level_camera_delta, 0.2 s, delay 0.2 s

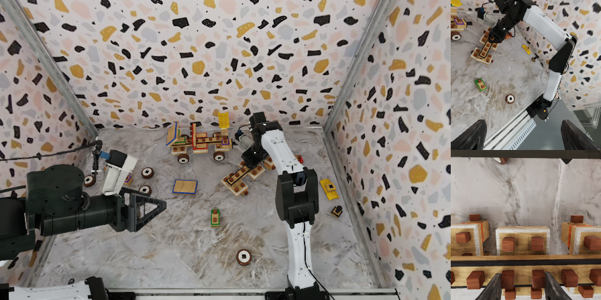R 82 806 594, -17 96 21, 74 -1 67, 45. L -171 480 254, 75 51 42, 66 -54 -52, 77. Camera 907, -2 77 63, 100 3 0

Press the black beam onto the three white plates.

R499507502500501500455 L500500500500500500501
